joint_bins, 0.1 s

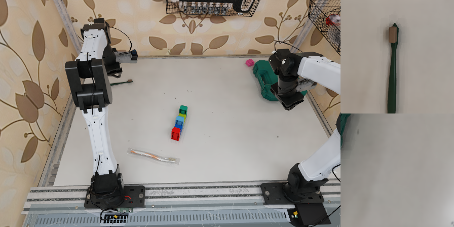R joints 5 95 72 -62 25 78, 319 -348 123, 12 -41 -90, -96 -28 0, 58. L joints 7 132 126 -67 6 82, 516 348 124, 29 -7 -95, -93 -25 -26, 59. Camera -175 122 748, 58 -1 -81, -2 -100 0

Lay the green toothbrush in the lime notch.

128 128 128 128 128 128 159 129 129 129 128 129 131 163
